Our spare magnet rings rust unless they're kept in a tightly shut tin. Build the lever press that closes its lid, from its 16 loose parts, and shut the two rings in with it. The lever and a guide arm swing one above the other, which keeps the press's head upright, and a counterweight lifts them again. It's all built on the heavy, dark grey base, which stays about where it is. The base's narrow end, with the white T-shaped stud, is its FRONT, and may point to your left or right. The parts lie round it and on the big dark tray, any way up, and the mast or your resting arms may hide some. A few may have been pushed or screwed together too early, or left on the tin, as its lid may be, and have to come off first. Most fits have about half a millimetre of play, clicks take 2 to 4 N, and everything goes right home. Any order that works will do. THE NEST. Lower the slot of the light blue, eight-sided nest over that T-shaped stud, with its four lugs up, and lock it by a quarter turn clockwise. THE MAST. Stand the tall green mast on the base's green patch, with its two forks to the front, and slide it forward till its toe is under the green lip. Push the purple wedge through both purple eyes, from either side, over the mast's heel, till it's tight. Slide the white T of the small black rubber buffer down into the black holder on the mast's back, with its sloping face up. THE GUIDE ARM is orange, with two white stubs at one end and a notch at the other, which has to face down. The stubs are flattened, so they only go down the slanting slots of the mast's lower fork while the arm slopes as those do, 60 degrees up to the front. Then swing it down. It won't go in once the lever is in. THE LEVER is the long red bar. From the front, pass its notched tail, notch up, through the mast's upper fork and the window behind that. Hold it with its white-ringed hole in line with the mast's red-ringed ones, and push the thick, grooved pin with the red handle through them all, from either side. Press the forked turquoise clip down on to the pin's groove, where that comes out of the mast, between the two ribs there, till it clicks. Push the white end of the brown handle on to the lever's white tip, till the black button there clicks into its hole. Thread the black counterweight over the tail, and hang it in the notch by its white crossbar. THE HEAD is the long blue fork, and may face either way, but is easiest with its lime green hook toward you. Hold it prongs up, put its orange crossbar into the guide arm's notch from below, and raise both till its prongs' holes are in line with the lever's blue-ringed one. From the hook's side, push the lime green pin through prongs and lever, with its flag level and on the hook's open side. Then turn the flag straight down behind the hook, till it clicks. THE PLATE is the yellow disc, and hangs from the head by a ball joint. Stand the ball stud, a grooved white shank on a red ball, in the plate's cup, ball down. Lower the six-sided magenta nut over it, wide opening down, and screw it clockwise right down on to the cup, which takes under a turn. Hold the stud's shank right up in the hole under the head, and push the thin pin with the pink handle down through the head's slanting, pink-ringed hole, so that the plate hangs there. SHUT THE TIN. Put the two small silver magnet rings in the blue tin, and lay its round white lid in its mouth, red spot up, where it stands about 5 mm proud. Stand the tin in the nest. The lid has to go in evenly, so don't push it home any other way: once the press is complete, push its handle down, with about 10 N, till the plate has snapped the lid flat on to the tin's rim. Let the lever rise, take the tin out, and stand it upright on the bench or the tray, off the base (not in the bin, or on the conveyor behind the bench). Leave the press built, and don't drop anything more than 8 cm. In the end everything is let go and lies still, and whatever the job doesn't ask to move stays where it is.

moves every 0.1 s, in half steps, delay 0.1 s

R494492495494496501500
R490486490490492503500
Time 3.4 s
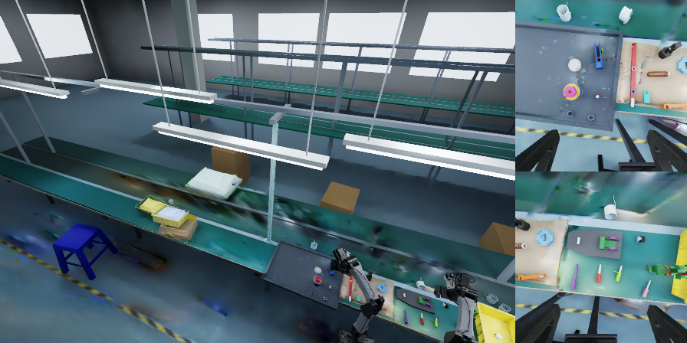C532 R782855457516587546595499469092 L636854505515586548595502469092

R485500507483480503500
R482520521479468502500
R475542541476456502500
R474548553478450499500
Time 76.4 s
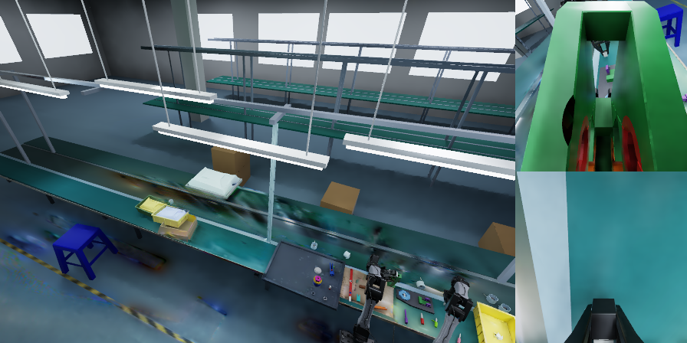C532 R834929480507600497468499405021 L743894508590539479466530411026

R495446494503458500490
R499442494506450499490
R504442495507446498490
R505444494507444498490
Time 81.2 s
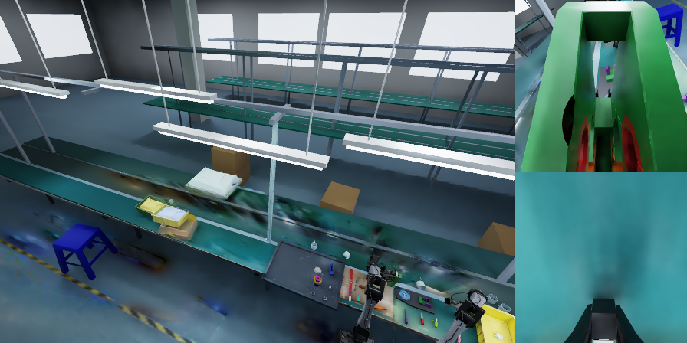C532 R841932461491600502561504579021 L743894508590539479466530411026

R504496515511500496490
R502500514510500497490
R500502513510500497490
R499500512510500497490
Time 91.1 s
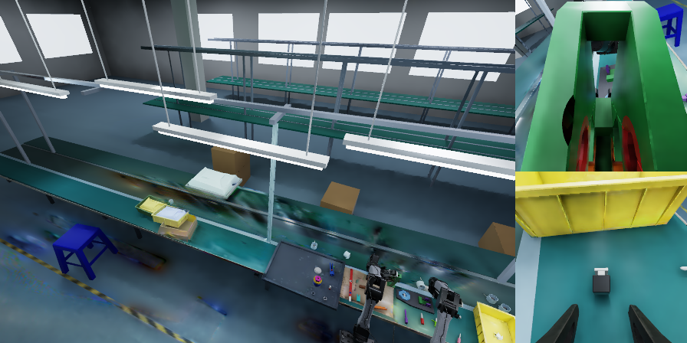C532 R835927466564557449438500422053 L743894508590539479466530411026

R501498506
R501498506
R502498504
R502498504
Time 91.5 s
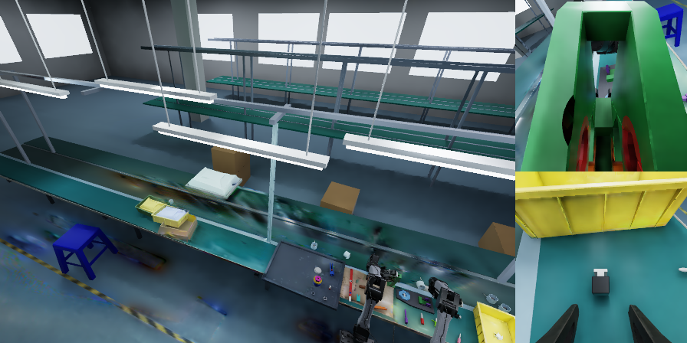C532 R835926466565557449438500422053 L743894508590539479466530411026

hold
R499500504
hold
hold
hold
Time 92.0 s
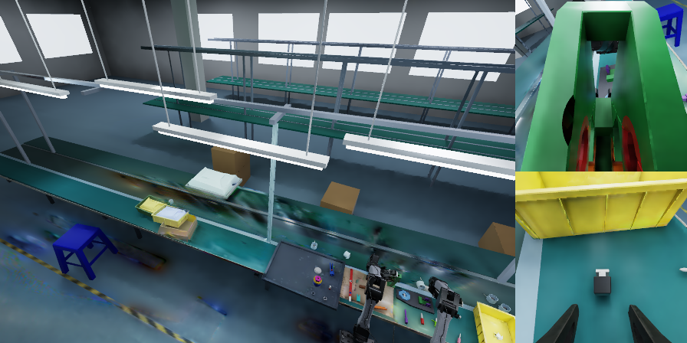C532 R836926466565557449438500422053 L743894508590539479466530411026

R506504499503500500500
R510504500
R512508497
R514512498
R516516495
R518518493
R516520492
R516522492
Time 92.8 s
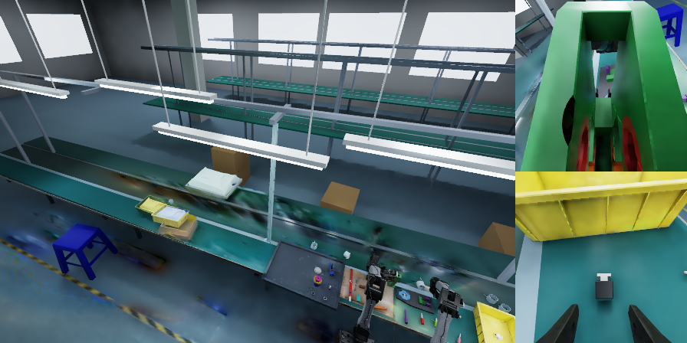C532 R837926466565557449438501422053 L743894508590539479466530411026

R515522493
R515524493
R514524491
R514526491501496498500
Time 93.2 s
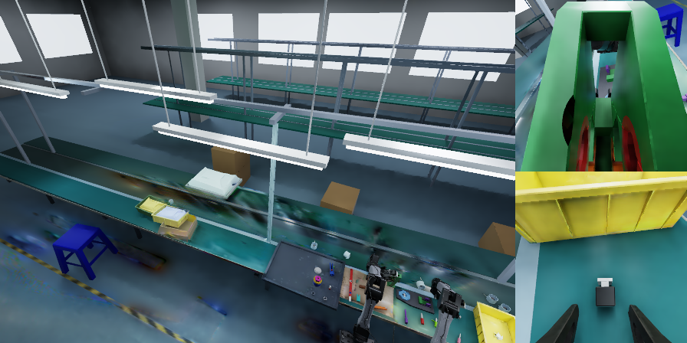C532 R839928465565557449438501422053 L743894508590539479466530411026

R516526489
R516522489500496500500
R514514495
R511508498
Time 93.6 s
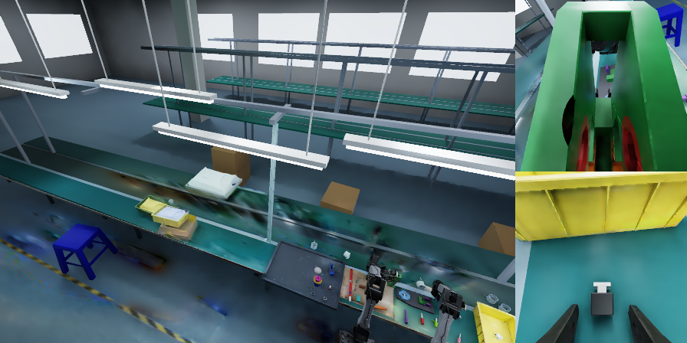C532 R840931463564557449438500421053 L743894508590539479466530411026

R506508499
R504508501
R504508498
R504508498
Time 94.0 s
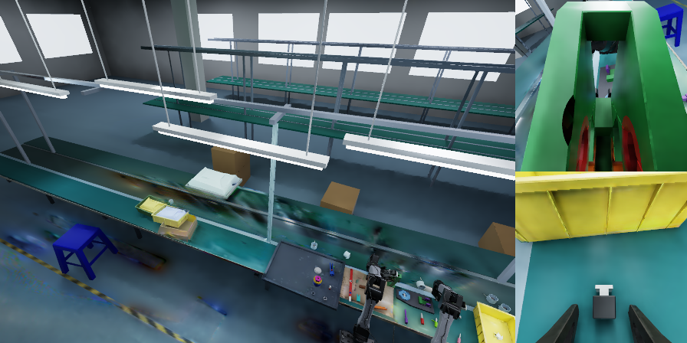C532 R841931463565557450438500421053 L743894508590539479466530411026

R504506498
R506500502
R505496504
R502494501
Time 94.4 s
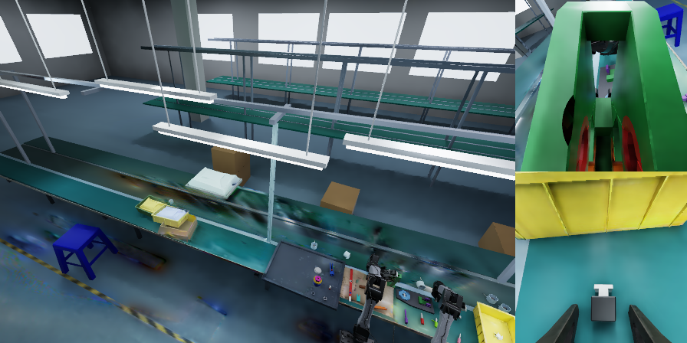C532 R841932463565557450439500421053 L743894508590539479466530411026

R500494500
R500494500
R500494500
R500494500
R500494500
R500494500
R500494500501500498460
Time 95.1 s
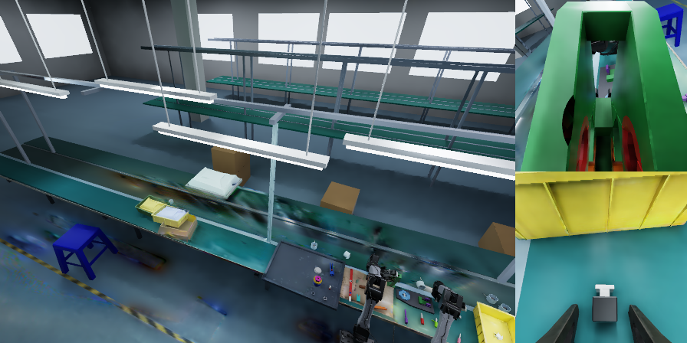C532 R841932463565557450439501421053 L743894508590539479466530411026

R500494500501500498460
R500494500501500498465
R502494501501500498479
R502494501501500498479
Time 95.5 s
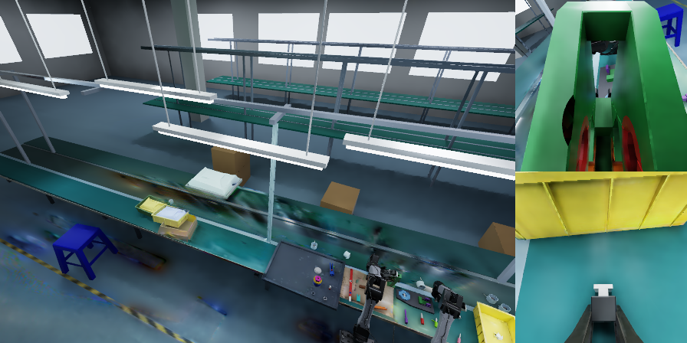C532 R841933463565557450439500421021 L743894508590539479466530411026

R502494501501500498479
R502494501
R502494501
R502494501
R502494501
R502496501
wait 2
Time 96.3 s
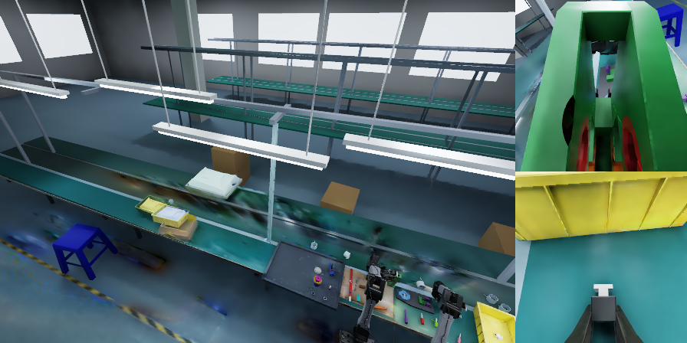C532 R841932463565557451439501421021 L743894508590539479466530411026

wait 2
R498494499
R497488498
R497480498
R497476498498500503490
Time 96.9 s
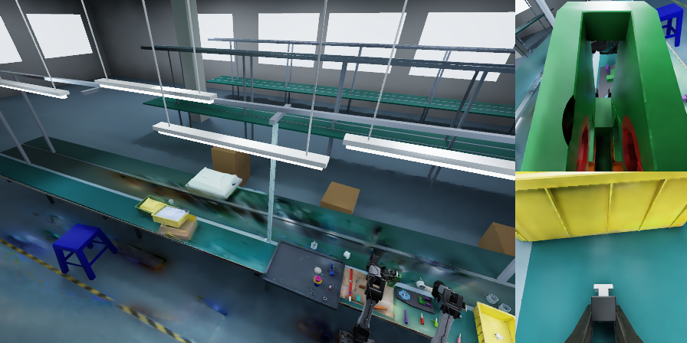C532 R841931463566557451439502421021 L743894508590539479466530411026

R490470500497498508490
R485466504496496512490
R477446515499488519490
R470430527502482524490
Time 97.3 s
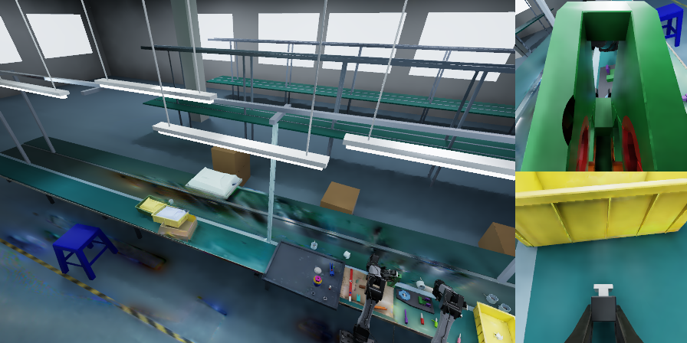C532 R841927462566557451440502420021 L743894508590539479466530411026

R459416539506472532490
R449412549507462538490
R440422550506454542490
R438434551504450542490
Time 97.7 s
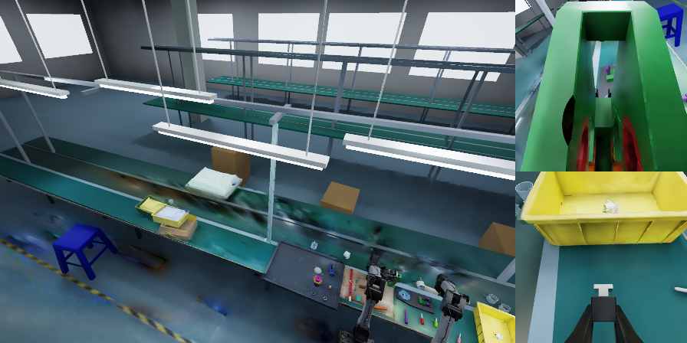C532 R838913467566565462449501414021 L743894508590539479466530411026

R437448545502448541490
R436456547502446541490
R435460544501444538490
R435462544501444536490
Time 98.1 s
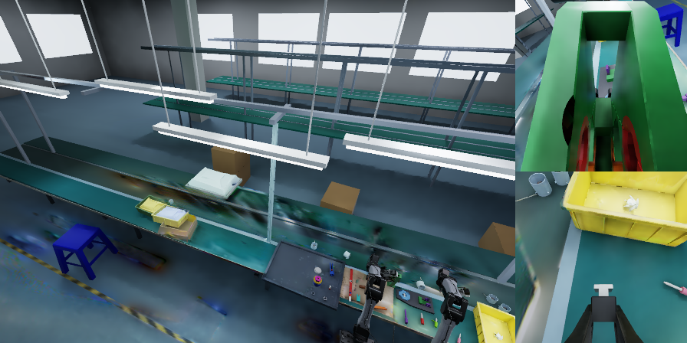C532 R831902472563575479471498404021 L743894508590539479466530411026

R434466543501442533490
R434470543501440533490
R433472540500440530490
R434474538501438528490
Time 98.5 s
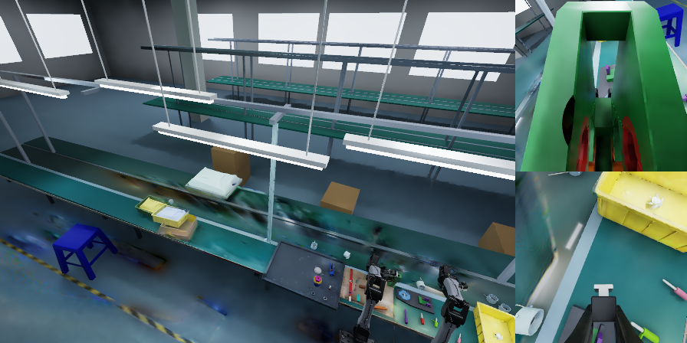C532 R825894477558581495496497400021 L743894508590539479466530411026

R434476538501438526490
R433480537501436526490
R431484536499436524490
R431488536501434523490
